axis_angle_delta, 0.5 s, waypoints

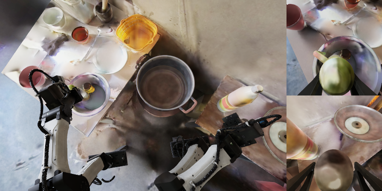R 69 -455 127, 11 -71 -69, -96 -25 10, 93. L 372 328 150, 60 15 -79, 26 -97 1, 52. Camera 131 -33 826, 23 1 -97, -16 -99 -5

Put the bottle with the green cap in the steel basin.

right position: 0.4 -0.3 -0.2; rotation: -0.12 -0.62 0.77 1.3; gripper: 9.4
left position: 0.6 0.2 -1.5; rotation: 0.21 0.95 0.24 1.2; gripper: 1.2
